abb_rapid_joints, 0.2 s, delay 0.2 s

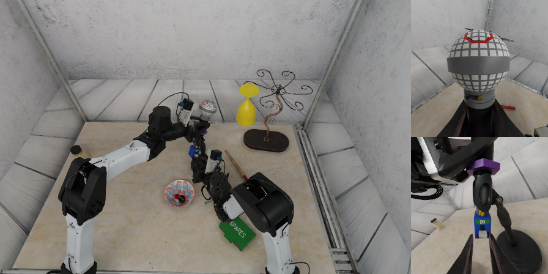R joints 36 116 40 76 8 24, 414 -36 145, 89 46 0, 42 -81 -41, 27. L joints -28 121 93 16 31 -4, 498 -62 260, 50 -85 -17, -84 -52 17, 31. Camera -131 -80 895, 66 2 -75, 2 -100 -1
T_ROB_R: MoveAbsJ [36.2,115.7,39.9,75.7,7.8,24.2], vmax, fine, tool0;
T_ROB_R: g_MoveTo 27.4;
T_ROB_L: MoveAbsJ [-28.2,120.5,93.4,15.6,30.7,-4.3], vmax, fine, tool0;
T_ROB_L: g_MoveTo 31.2;

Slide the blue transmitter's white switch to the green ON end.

T_ROB_R: MoveAbsJ [35.8,116.1,41.5,73.9,8.1,23.7], vmax, fine, tool0;
T_ROB_R: g_MoveTo 26.7;
T_ROB_L: MoveAbsJ [-28.3,120.4,93.3,16.0,30.9,-4.5], vmax, fine, tool0;
T_ROB_L: g_MoveTo 16.7;
